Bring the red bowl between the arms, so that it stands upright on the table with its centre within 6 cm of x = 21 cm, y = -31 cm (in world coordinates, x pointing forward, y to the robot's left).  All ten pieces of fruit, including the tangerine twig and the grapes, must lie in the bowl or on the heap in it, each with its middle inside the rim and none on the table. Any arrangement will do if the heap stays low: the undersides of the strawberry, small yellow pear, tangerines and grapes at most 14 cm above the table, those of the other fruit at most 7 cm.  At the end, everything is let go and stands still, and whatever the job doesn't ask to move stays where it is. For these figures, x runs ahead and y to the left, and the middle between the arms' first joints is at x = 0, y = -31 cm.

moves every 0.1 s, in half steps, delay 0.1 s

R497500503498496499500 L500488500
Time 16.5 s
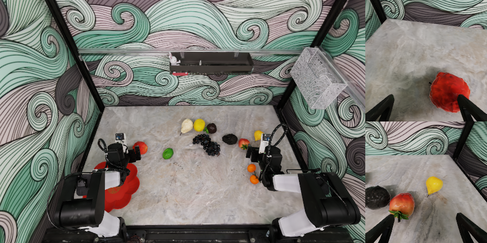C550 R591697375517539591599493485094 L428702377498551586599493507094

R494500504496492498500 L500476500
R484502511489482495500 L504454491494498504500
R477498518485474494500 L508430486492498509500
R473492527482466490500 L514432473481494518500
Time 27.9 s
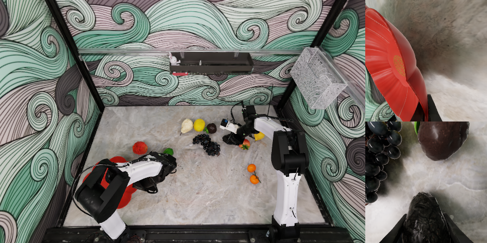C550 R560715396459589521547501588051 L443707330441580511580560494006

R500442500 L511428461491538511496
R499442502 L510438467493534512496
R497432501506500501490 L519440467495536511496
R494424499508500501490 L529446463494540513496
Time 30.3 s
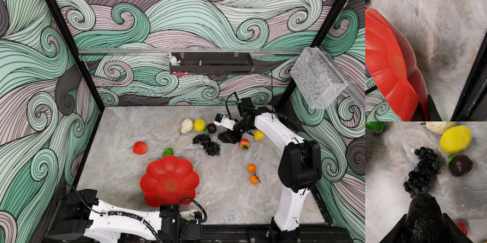C550 R547690382460589520547502588051 L483700303500580559500559420006

R501468492 L568510514511560496496
R501466492505500502490 L569512517511560494496
R501466492505500502490 L571514518508548491496
R501466494505500502490 L568516510507536490496
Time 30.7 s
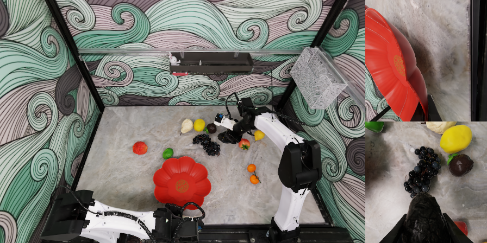C550 R547690381460590519548502588051 L488705305515579559476561424006

R501466494505500502490 L566514505505526489496
R501466494507500503490 L557514503503520488496
R500466496508500501490 L546512505502514490496
R500466496508500501490 L538510503502510490496
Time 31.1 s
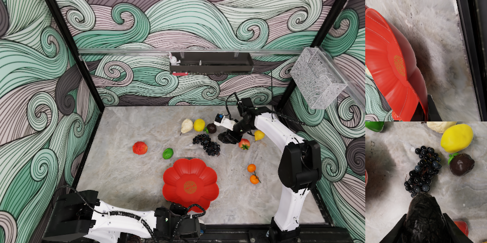C550 R547690381460590519548503588051 L493708305523579558467562429006

R500464496508500501490 L533510504502506490496
R500466496507500503490 L528512501501504492496
R500464496507500503490 L525514502501502492496
R500464496507500503490 L525510502501500492496
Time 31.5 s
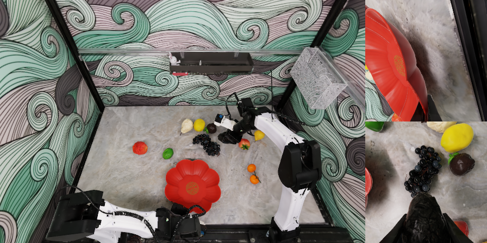C550 R548690381460590519548503588051 L495711306525578557465562430006

R500464496507500503490 L523504503502500490496
R500464496507500503490 L523500503501500492496
R500466496507500503490 L519498502501500492496
R500468496507500503490 L519498502501500494496
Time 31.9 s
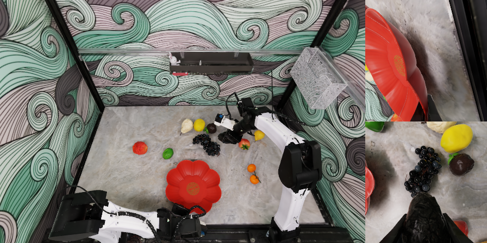C550 R548689381460590520548502588051 L496712306525578557466562430006

R499478497 L518498504501500494496
R499490497 L518498504501500494496
R499496497 L518498504501500494496
R499496497 L517498501501500494496
